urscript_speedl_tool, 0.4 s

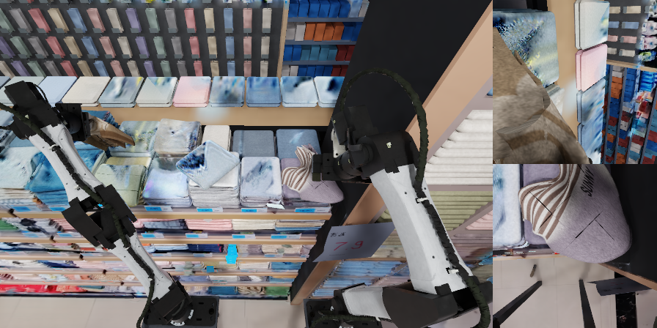R 226 521 398, 3 88 48, 100 -1 -5, 93. L -472 488 578, -2 56 83, 2 -83 56, 9. Camera 1072, 0 77 64, 100 0 0

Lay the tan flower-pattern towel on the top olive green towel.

speedl(in_tool([0.000, 0.000, 0.000, 0.00, 0.00, 0.00]), a=5) # right
rq_move(0) # right
speedl(in_tool([-0.006, -0.005, -0.003, 0.02, -0.01, -0.01]), a=5) # left
rq_move(254) # left
